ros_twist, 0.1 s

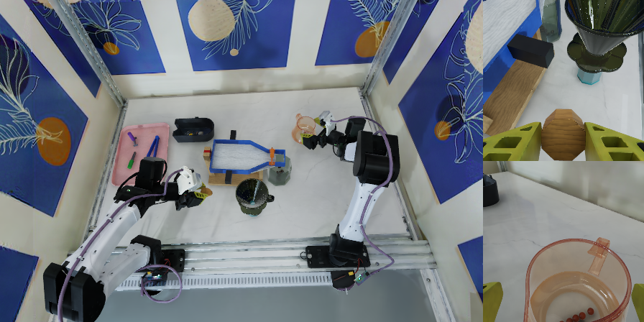R 480 -271 83, 65 73 -22, 74 -67 -1, 92. L 183 125 155, 22 -81 -54, -97 -26 0, 28. Camera -177 -33 935, 52 4 -86, -1 -100 -5

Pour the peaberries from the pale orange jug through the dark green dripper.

right_twist: {linear: {x: 0.022, y: 0.023, z: -0.008}, angular: {x: 0.00, y: 0.00, z: 0.00}}
right_gripper: {position: 0.093}
left_twist: {linear: {x: 0.000, y: 0.000, z: 0.000}, angular: {x: 0.00, y: 0.00, z: 0.00}}
left_gripper: {position: 0.016}
